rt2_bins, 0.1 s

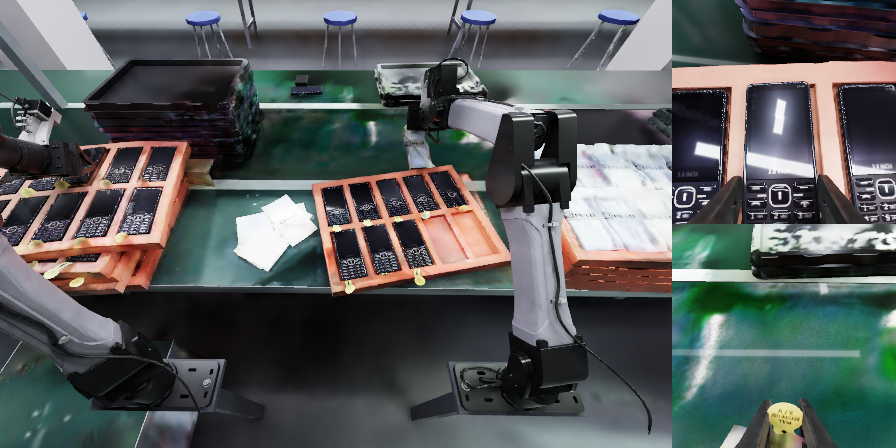R 672 -239 100, 81 0 -59, 0 -100 0, 20. L 403 586 152, 64 9 -76, 12 -99 -1, 56. Camera -70 -4 557, 61 1 -79, 1 -100 -1

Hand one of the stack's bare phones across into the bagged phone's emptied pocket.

0 135 128 116 128 128 128 234 128 125 137 128 127 128 112
